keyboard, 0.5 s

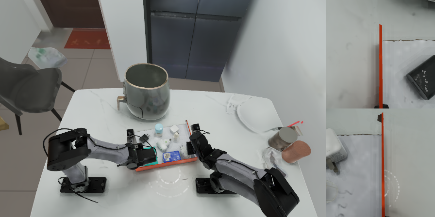R 171 910 414, -12 70 71, 98 0 17, 3. L -136 913 384, -14 70 70, 98 1 19, 2. Camera 954, 2 83 56, 100 -2 0

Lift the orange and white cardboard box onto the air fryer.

R> r25 x3 L> r26 x2
